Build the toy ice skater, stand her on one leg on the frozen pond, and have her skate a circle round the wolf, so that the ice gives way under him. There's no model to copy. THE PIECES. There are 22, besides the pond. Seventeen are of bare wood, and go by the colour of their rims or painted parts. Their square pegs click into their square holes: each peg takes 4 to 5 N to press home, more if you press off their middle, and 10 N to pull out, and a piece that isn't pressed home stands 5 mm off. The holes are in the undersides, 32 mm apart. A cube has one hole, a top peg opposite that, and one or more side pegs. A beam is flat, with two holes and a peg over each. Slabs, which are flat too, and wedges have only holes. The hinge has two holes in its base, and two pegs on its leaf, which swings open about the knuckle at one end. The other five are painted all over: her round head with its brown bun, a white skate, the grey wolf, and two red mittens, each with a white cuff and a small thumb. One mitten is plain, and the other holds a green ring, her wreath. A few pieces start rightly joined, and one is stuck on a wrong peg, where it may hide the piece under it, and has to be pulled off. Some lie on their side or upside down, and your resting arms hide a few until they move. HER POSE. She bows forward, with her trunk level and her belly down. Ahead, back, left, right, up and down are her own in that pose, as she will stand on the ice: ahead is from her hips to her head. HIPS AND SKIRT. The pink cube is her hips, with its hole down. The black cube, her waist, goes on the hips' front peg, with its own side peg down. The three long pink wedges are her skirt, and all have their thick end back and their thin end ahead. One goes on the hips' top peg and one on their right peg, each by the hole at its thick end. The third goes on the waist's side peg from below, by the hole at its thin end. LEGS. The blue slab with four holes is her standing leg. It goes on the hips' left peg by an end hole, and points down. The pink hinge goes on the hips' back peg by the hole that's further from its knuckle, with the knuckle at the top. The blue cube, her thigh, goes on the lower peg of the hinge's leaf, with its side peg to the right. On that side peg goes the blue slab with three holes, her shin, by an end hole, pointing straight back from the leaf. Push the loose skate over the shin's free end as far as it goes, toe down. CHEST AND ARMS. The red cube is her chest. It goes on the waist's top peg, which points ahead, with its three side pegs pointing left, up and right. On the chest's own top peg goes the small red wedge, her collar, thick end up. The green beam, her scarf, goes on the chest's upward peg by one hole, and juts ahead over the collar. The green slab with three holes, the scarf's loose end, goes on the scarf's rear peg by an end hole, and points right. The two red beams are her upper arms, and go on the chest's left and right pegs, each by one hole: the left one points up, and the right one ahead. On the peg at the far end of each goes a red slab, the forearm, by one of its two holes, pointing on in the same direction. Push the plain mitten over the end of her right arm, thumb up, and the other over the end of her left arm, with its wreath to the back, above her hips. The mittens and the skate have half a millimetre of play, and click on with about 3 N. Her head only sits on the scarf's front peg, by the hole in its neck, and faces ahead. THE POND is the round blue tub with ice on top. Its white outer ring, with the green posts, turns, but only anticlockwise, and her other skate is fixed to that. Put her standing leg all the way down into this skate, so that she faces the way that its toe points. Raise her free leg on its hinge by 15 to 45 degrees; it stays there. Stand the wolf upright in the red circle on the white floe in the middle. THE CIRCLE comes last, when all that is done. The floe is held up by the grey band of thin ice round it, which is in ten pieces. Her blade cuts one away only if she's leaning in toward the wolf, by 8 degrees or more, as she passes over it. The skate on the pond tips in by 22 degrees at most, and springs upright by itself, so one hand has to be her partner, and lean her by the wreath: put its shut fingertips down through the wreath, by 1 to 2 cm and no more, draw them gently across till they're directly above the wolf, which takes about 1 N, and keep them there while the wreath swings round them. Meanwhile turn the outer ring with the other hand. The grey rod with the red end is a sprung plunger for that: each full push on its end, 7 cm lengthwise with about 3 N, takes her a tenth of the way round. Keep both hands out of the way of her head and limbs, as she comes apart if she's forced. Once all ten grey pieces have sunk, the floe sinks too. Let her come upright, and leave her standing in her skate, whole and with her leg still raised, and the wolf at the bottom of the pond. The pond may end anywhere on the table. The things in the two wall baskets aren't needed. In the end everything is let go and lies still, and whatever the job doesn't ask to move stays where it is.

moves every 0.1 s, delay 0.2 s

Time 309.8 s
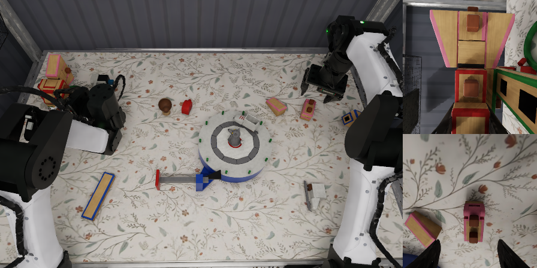C560 R592660371499600508592504462067 L407646363410503543503600499031

R504499500
R503500500
R503500500
R503500500
R503500500
R503500500
R503501499
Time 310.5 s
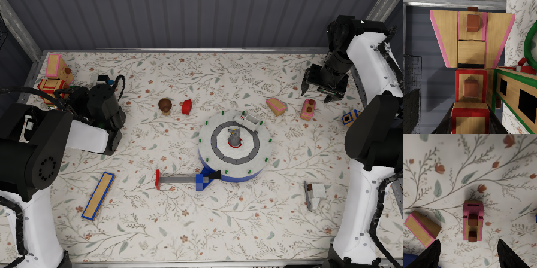C560 R592659371499600508592504462067 L407646363410503543503600499031

R503501499
R503501499
R502501499
R502501499
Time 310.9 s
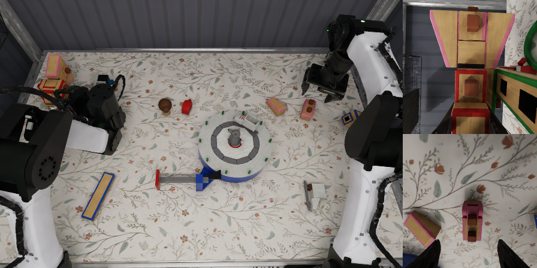C560 R592659371499600508592504462067 L407646363410503543503600499031

R502501500 L500502500
R502501499 L500504500
R502501500 L500507500
L500508500499501501490
L500508499
L500508499497501501490
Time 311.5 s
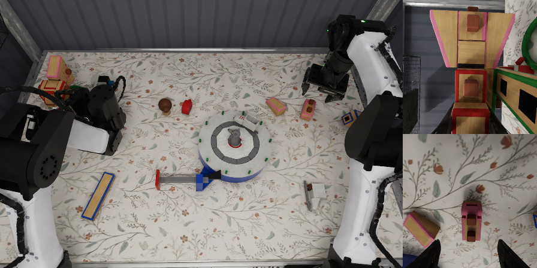C560 R592659371500600508592503462067 L407648363410503543502600498031

L501506499
L500506499
L500503499500501500490
L500501500502500500490
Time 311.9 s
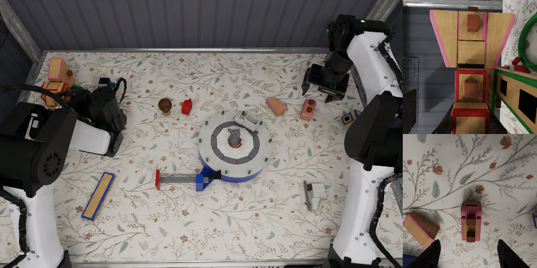C560 R593659371500600508592502462067 L407649363410503543502600498031

hold
hold
hold
hold
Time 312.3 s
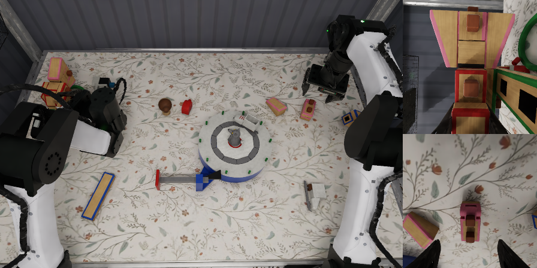C560 R593659371501600507592502462067 L406649363410502543502600500031

hold
hold
L500504500498500500490
L500507499497500500490
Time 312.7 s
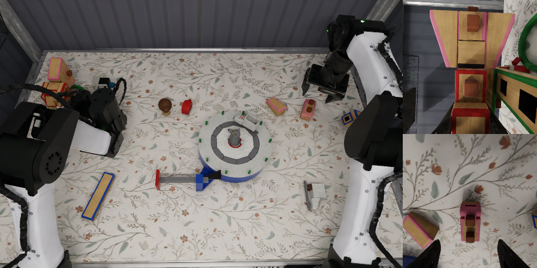C560 R593659371501600507592502462067 L406649363410502543502600500031

L499512498494500500490
L499517498491501500490
L499521497488501500490
L499525497486502500490
L500521497489502500490
L500519497489502501490
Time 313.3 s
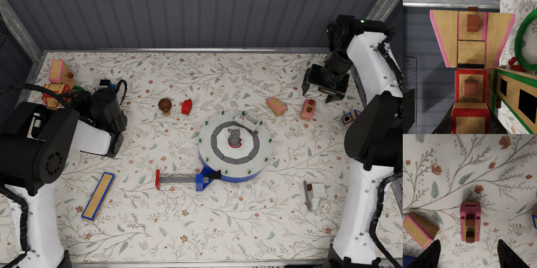C560 R593659371501600507592502461067 L407651363410504543502600497031

L500520497489502501490
L500521497489502501490
L500524497489502501490
L500526497489502501490
